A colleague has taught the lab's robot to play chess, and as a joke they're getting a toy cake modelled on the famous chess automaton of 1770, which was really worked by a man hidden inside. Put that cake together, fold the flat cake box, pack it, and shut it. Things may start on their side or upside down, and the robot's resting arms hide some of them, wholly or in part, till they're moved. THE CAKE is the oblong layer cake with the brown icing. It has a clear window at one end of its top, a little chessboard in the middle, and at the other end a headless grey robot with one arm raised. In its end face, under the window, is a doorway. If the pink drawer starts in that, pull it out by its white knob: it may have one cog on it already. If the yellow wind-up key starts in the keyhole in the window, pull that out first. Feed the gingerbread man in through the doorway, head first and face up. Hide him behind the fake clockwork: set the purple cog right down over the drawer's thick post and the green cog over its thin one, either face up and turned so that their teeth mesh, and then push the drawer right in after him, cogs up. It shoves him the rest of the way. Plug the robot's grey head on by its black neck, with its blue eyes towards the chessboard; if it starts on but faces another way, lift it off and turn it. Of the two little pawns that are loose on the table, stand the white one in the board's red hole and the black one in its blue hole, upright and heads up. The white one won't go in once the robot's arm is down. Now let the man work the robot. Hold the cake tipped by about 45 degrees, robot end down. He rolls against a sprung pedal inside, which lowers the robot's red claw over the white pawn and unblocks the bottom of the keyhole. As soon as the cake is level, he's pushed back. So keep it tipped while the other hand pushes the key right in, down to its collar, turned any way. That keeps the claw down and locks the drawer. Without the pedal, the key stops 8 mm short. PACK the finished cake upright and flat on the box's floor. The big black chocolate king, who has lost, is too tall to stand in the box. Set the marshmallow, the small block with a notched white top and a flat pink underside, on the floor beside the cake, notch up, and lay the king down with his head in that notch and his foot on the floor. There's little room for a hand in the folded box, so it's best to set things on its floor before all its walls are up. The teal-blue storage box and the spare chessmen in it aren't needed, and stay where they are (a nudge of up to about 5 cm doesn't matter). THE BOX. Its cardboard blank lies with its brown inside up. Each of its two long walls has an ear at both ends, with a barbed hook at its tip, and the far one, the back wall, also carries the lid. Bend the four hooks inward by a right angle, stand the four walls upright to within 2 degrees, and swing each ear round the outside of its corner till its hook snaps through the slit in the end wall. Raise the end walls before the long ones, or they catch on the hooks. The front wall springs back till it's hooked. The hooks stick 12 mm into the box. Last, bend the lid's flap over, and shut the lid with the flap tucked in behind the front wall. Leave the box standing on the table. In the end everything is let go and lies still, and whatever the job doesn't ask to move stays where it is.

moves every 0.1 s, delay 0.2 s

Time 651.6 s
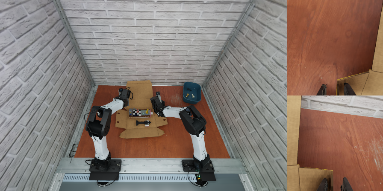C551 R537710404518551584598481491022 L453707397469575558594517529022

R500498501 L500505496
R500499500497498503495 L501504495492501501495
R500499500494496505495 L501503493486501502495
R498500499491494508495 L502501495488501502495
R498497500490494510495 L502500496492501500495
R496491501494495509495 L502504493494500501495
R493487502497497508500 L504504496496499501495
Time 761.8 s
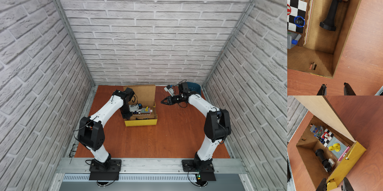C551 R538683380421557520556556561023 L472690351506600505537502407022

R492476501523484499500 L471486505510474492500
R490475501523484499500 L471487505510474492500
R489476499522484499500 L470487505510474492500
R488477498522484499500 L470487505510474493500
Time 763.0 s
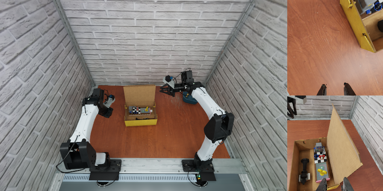C551 R531651385412541524520485597023 L440680352509594532593503464022

R480500515515484497500 L491492506508490498500
R484508510508488497500 L499495505506496499500
R484516509503490497500 L500496504506498500500
R484521510500492497500 L499496503505498500500
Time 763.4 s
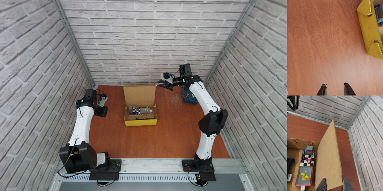C551 R526642391409537521504458591023 L434679353507593537598500482022

R482520513500493497500 L499496503505498500500
R486524508496495497500 L499495504505499501500
R486527505493497497500 L500496504505499501500
R487529502491498498500 L499495504505499501500
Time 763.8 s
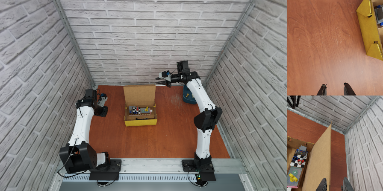C551 R523640394409536519498451587023 L434679353507593537598499482022

R485529504491499498500 L499495503505499501500
R485530505492500498500 L499496503505499501500
R484531508492500498500 L499496503505499501500
R485532509491501498500 L499496503505499501500
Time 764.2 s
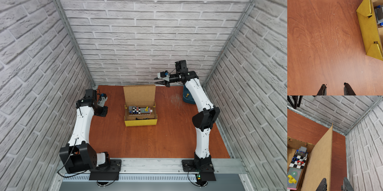C551 R521640393408536517496450586023 L434679353507593537598499482022

R486531510491501498500 L499496503505499501500
R489531510491502497500 L499496503505499501500
R492531510491502497500 L499496503505499501500
R494529510491502497500 L499496503504499501500
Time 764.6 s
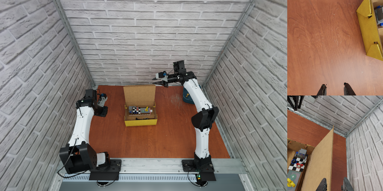C551 R518641393408536515495450586023 L434679353507592538598500482022

R494527509492502497500 L499498503
R494527509492502497500 L499500502
R494527509492502497500
R494527509492502497500
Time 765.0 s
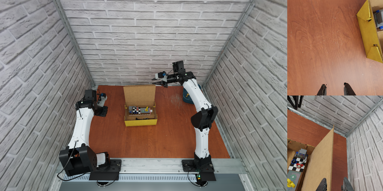C551 R517642394408536515495450587023 L434678354507591541599501483022

R494527509492502497500
R494527508492502497500
R494527508492502497500
R495524507493502498500
R497519506494502498500
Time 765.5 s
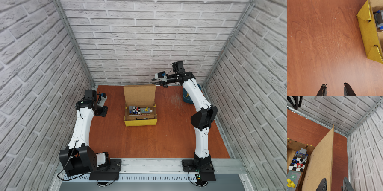C551 R517644394408537515495452587023 L434678354507591541599501483022

R497518505494502498500
R497518504494502498500
R497518504494501498500
R497518504494501498500
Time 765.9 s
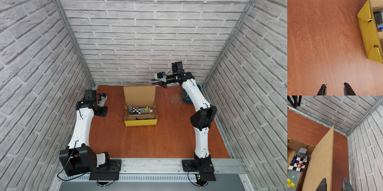C551 R517644395408537515495452588023 L434678354506591542599501483022

R497518504494501498500
R497518504494501498500
R497518504494501498500
R497518504494501498500
R497516503495501498500
R498510501496501499500
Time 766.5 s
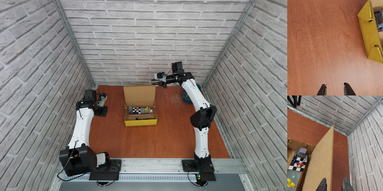C551 R517645395408537515495453588023 L434678354506591542599501483022

R499504499
R500502499
R500502499
R500507501498500500500
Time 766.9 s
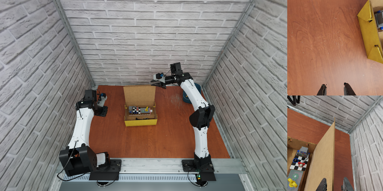C551 R516648396409539514495456590023 L434678354506591542599501483022

R499512503497500499500
R499515505496500499500
R499514504496500500500
R500511503497500500500
R500507502498500500500
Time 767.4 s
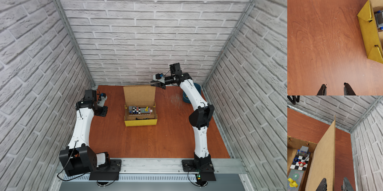C551 R516651397409539513495458591023 L434678354506591542599501483022

R500508503498500500500
R500511504497500500500
R500512504497500500500
R500507503
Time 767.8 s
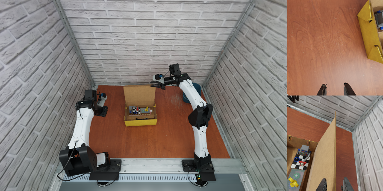C551 R515653398409540513495460592023 L434678354506591542599501483022

R501503502
hold
hold
hold
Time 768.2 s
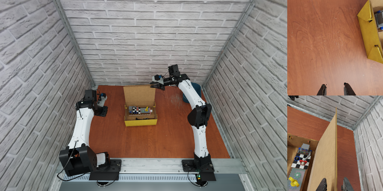C551 R515656398410541512495462592023 L434678354506591542599501483022

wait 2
R501500501499500501489
R501499501499500501489
R501499500500500501493
R501498500
R501497500
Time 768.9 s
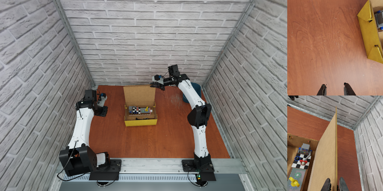C551 R515656399410541512495463593013 L434678354506591542599501483022

R501498499
R501498499500499501488
R501498499500499501488
R501499498
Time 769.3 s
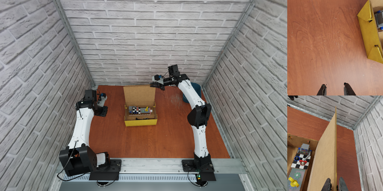C551 R515656399409541512495462592007 L434678354506591542599501483022

R501499498
R501499498
R501499497507500501498
R501500496515499501498
R501500495521500502498
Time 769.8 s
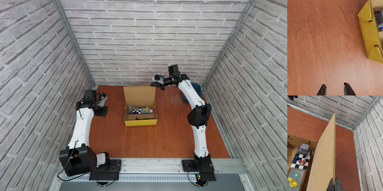C551 R515656399409540513496461592002 L434678354506591542599501483022

R501500495524500501498
R500501494525500501498
R500501495525500500498
R500502495525500501498
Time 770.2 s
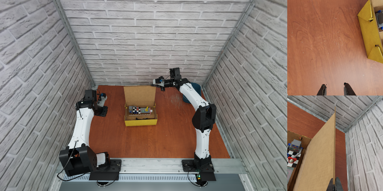C551 R516656399408534522497440580002 L434678354506591542599501483022

R500502495525500501498
R500502495526500501498
R499503495526500500498
R500503495526500500498
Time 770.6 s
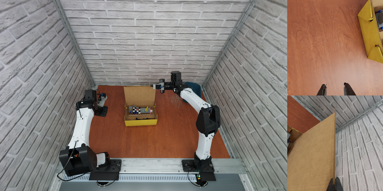C551 R516657398408527529498423564002 L434678354506591542599501483022

R500503494526500500498
R501503494525500501498
R501504494525500501498
R501504494525500501498
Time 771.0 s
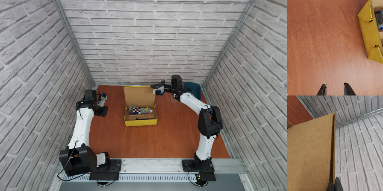C551 R515657398408517535499408540002 L434678354506591542599501483022

R501504494525500500498
R500504495525500500498
R501505496526500500498
R501505497527500501498
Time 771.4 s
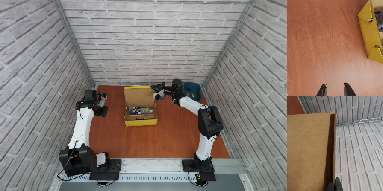C551 R515658397408506538500401515002 L434678354506591542599501483022

R501505498528500501498
R501506498529500501498
R501506498529500501498
R501506498529500501498
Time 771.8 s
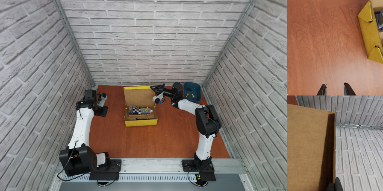C551 R515659397408495538501401490002 L434678354506591542599501483022

R501506497528500501498
R501507497528500501498
R502507499530502501498
R503507501524503500498
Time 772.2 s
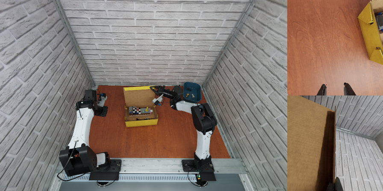C551 R515659397407484533504406465002 L434678354506591542599501483022

R502507502517504499498
R502507503511504498498
R502507503509504498499
R502507504508505498499
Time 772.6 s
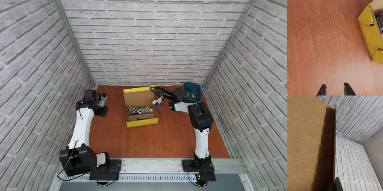C551 R514660396407477528507413451002 L434678354506591542599501483022

R502506504508505498499
R503507505508505497499
R503507505508505497499
R503507505508505497499
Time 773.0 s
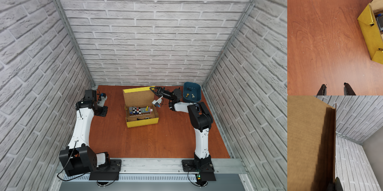C551 R514660395407476528507414450002 L434678354506591542599501483022

R502507504508505497498
R502506504508505497499
R502506504507505497498
R502506504507505497498
R502507504507505497499
R502507504507505497499
R502506504507505498498
R502506504507505498499
R502506504507505497498
R502506504507505497499
R502507504507505497498
R502506504507505497499
R502506504507505498498
R502506504507505497499
R502506504507505497498
R502506505507505497499
R502505504506504498514
R502504503506504498506
R501502502504503499505
R501498500500502500500
R502498500498501500507
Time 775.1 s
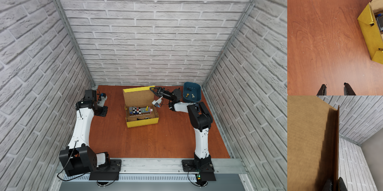C551 R514660396407476528505416446009 L434678354506591542599501483022

R502496500497501501506
R502494499497500501508
R502492498496500501506
R502491497496500501508
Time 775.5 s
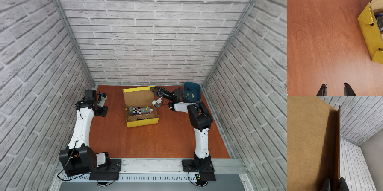C551 R514660395407477528505416445016 L434678354506591542599501483022

R502489497495500502506
R502488497496500502500
R503487497497500502500
R503487497
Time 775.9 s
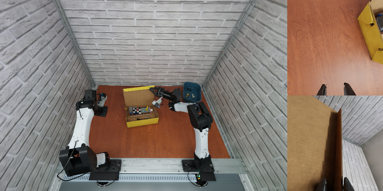C551 R514661395406477527505415448024 L434678354506591542599501483022

R503487497
R504487497
R503487498
R503487497
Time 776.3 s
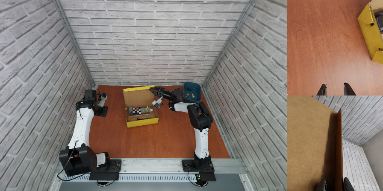C551 R514661395406478527506414449025 L434678354506591542599501483022

R503487497
R503487497
R503487497
R503487497
R503488498
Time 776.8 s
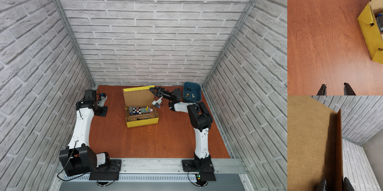C551 R514661395406478527506414450025 L434678354506591542599501483022

R502490499
R501496500
hold
hold
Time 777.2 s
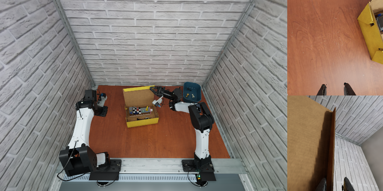C551 R514658394407477527507414449025 L434678354506591542599501483022

hold
R502502502493499499494
R503504503487496497494
R503503503483494496491
R503502503481493495494
R501497504482495496500
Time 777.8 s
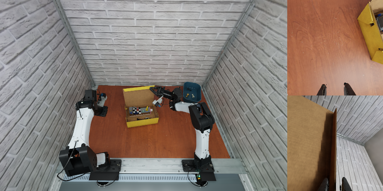C551 R515659395406480527506410456018 L434678354506591542599501483022

R499494505483496496500
R498495504489497498500
R499496503494498499500
R500498501497499499500
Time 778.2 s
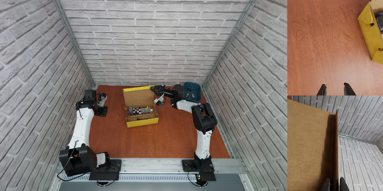C551 R515659396404488526504404473014 L434678354506591542599501483022

R500497501
R500495500
R500495500
R500495500
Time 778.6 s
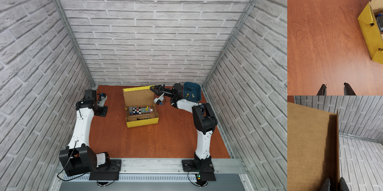C551 R515660396404491527503402478014 L434678354506591542599501483022

R500495501
R500495500
R500495500
R500495500
R500495500
R500495500
R500495500
R500495500
R500495501
R500496501
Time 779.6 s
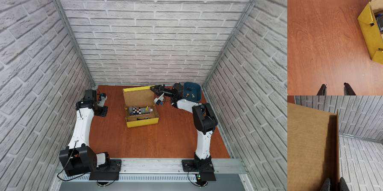C551 R515660396404491526503402479014 L434678354506591542599501483022

R501498500
R500499500
hold
R500500500501500500486
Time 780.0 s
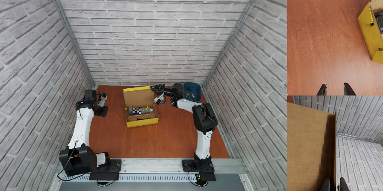C551 R515659396404491526503403478014 L434678354506591542599501483022

R500499500501500500486
hold
hold
hold
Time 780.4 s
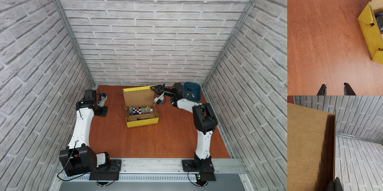C551 R515659396404491526503402478002 L434678354506591542599501483022

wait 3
R500500500506500501498
R500500500510500502499
R500501501515500503499
R500501501519500504499
R500502501521500504498
R500501500521500504498
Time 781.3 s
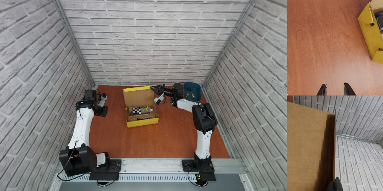C551 R515659396404489525504403474002 L434678354506591542599501483022

R500501500521500504498
R500502501521500504498
R500501501521500504498
R500501501521500504498
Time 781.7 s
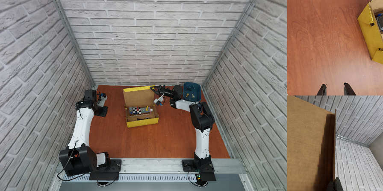C551 R515660397404483523506409459002 L434678354506591542599501483022

R500501500516500504498
R501501500513501503498
R501500501510502503498
R501501502509502502498
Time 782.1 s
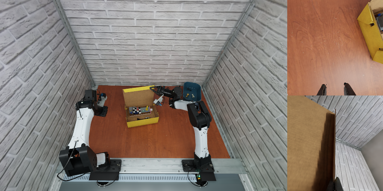C551 R515660396404478519509415449002 L434678354506591542599501483022

R501501502509502502499
R501501502509502502499
R501500502509502502499
R501501502509502502498
R501501502509502502498
R501501502508502502499
R501500502508502502499
R501501502508502502499
R502501502508502502499
R501501502508502502499
R501500502509502502499
R501501502508502502499
R501500502508502502498
R501500502508502502499
R501501502508502502499
R501500502508502502499
R501500502508502502499
R501501502508502502499
R501500502508502502499
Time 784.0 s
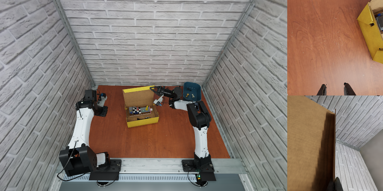C551 R515660396404478518510415448002 L434678354506591542599501483022

R501501502508502502498
R501501502508502502499
R501501502512502503499
R501501503515502503499
R501501503518502504499
R502501503519503504499
R502501503520504505499
R503501504521504505499
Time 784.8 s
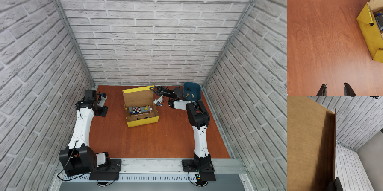C551 R514660396404476516511418444002 L434678354506591542599501483022

R503500504518505505499
R504500504516505504499
R504500504513506504499
R504500504512506503499
